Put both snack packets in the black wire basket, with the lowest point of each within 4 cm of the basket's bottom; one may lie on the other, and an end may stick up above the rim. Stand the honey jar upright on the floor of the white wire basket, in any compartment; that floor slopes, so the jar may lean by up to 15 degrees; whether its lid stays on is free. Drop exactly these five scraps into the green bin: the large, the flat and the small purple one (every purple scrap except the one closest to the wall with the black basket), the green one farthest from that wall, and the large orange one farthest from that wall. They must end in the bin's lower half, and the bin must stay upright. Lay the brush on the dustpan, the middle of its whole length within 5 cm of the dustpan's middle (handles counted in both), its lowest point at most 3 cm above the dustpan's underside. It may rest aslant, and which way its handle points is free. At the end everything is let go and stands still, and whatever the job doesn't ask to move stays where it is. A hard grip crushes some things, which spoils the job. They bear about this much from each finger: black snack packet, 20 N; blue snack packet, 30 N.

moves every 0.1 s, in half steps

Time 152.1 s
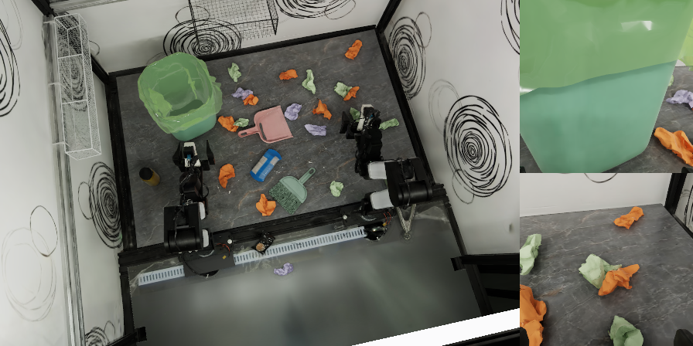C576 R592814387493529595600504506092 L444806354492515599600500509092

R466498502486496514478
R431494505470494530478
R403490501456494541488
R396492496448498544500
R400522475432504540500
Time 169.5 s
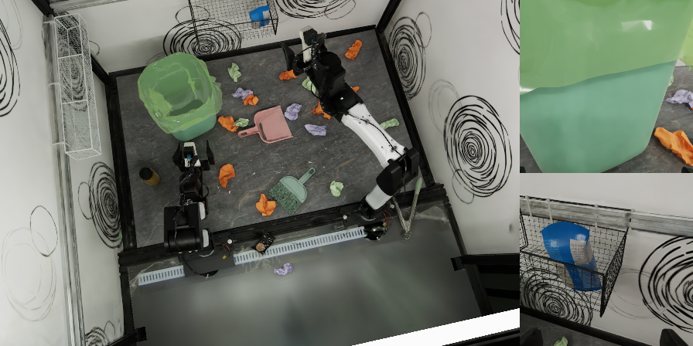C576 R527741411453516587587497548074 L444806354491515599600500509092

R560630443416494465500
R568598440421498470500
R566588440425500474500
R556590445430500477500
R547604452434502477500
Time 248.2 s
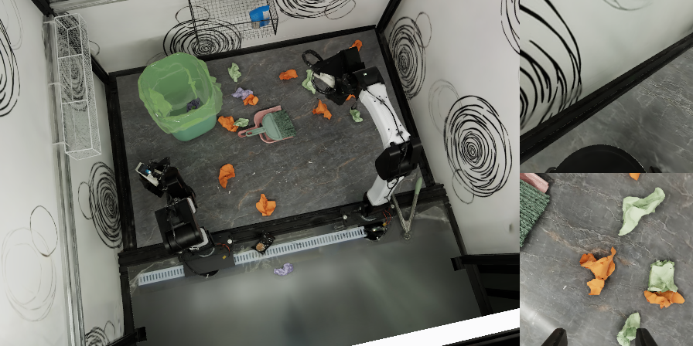C576 R564789395480593531559486580043 L398820329419538544548500588054

L496498501498500500460
L496498503500500500460
L497498504500500500460
L498498502500500500460
L498498502500498500460
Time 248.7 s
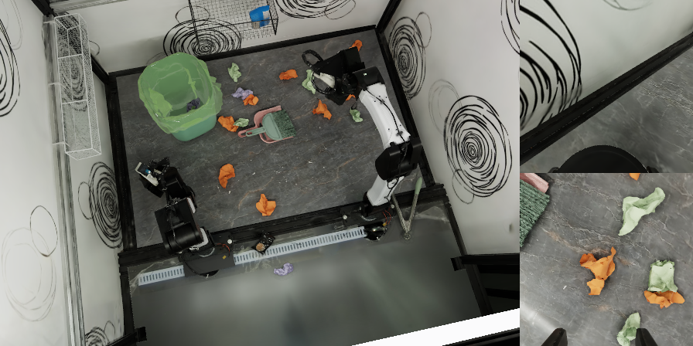C576 R564789395480593531559486580043 L398820330419538544548500588051

hold
L498498502
L502476500498498500490
L506454497496498497490
L505412495
L500378498
L500408500
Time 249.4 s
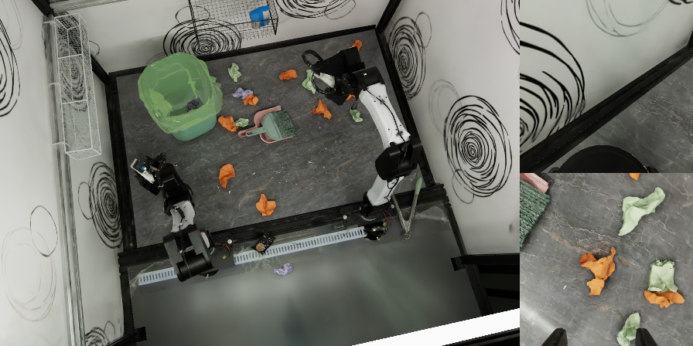C576 R564789395480593531559486580043 L397806330418537545548499588051

L503460496
L505510491491498495490
L505516491493498495490
L502498498
L502492500
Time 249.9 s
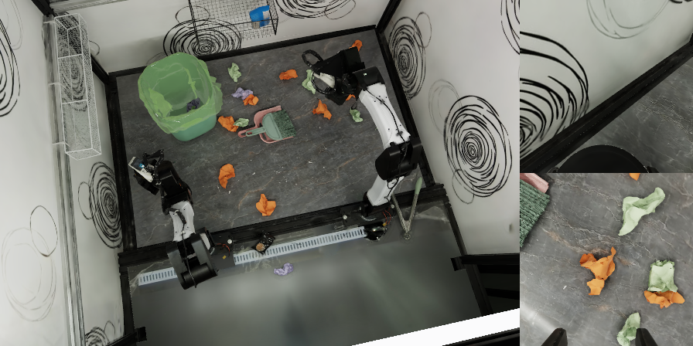C576 R564789395480593531559486580043 L398805329419541543548503588051

L502488502506498501490
L500486502508498501490
L499486504508498501490
L499484504508498501490
L499484504508496503490
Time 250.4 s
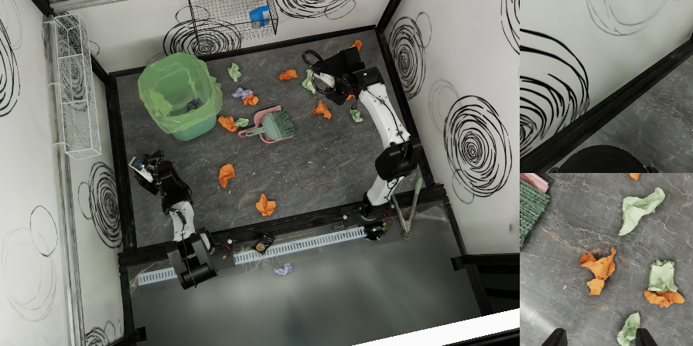C576 R564789395480593531559486580043 L398806328420542542548504588051

L499484504510496503490
L499482504510496503490
L499482504510496503490
L501424492515496506490
L505366478523494509490
L509320461523494509490
L511300449521494509490
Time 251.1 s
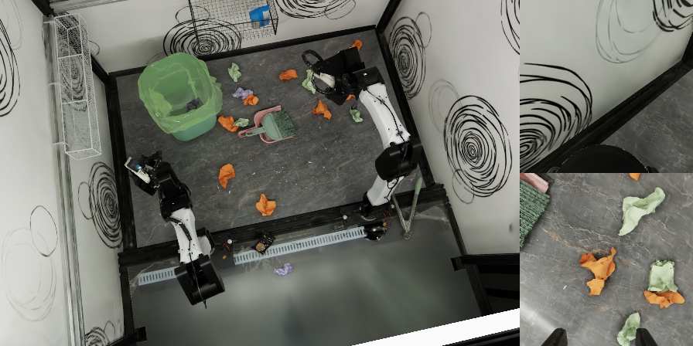C576 R564789395480593531559486580043 L399787325418535546548498588051

L515326433507494505490
L520358426496494499490
L520374424490496497490
L520370426490496499490
L517360434492496501490
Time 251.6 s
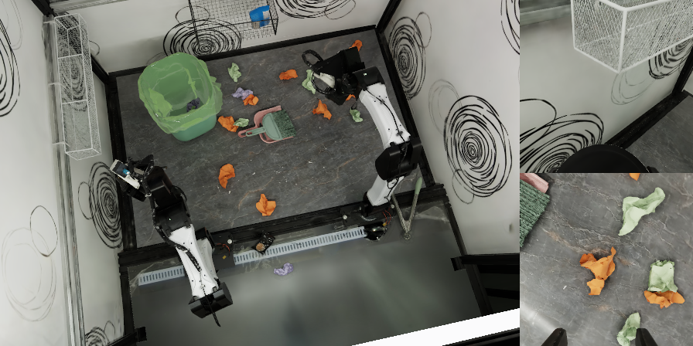C576 R564789395480593531559486580043 L402754314417531546547496588051

L516356442494498501490
L507354461494496501490
L499362478492498501490
L485372510490498501490
L472376529492498501490
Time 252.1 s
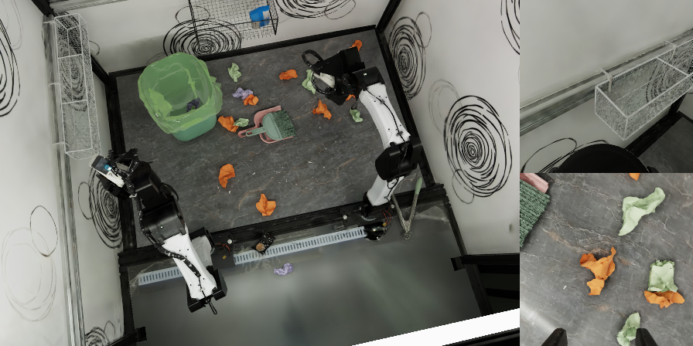C576 R564789395480593531559486580043 L402722310415529545546497589051

L453400566
L437422593498498502490
L424452607500500502490
L417462612
L416468588505502505490
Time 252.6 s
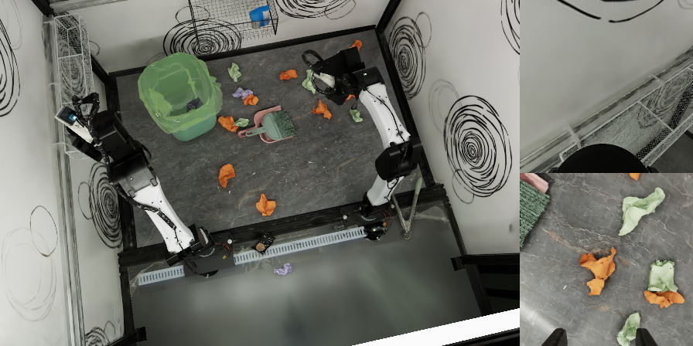C576 R564789395480593531559486580043 L385713334416535541545502589051

L423458563511502509490
L437458534513502510490
L446452525515502512490
L468464516513502510490
L485482510507500507490
